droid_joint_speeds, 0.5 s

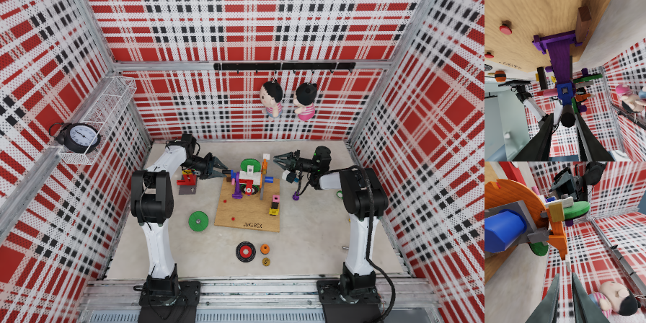R joints 6 124 67 55 -67 -80, 472 -95 176, 29 96 -1, 20 -5 98, 19. L joints -4 120 97 -59 60 -84, 414 130 167, 1 -87 -50, 96 -12 24, 33. Camera -126 56 880, 64 0 -77, -1 -100 0

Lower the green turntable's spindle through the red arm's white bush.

[-0.03, -0.02, -0.02, 0.01, -0.04, 0.00, 0.79, 0.04, 0.02, 0.06, -0.12, 0.01, 0.09, 0.65]
